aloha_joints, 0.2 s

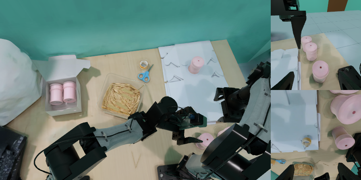R joints -43 89 75 -83 -10 51, 195 -374 157, 3 21 -98, -100 9 -1, 77. L joints -64 115 66 26 40 14, 134 -288 146, -27 -91 -30, -96 27 3, 81. Camera 14 -44 849, 39 -5 -92, -12 -99 0
[-1.109, 2.015, 1.154, 0.451, 0.703, 0.242, 0.87, -0.753, 1.562, 1.313, -1.448, -0.177, 0.890, 0.84]

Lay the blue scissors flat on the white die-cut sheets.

[-0.984, 1.865, 1.120, 0.302, 0.588, 0.241, 0.89, -0.524, 1.768, 1.582, -1.480, -0.156, 0.896, 0.85]
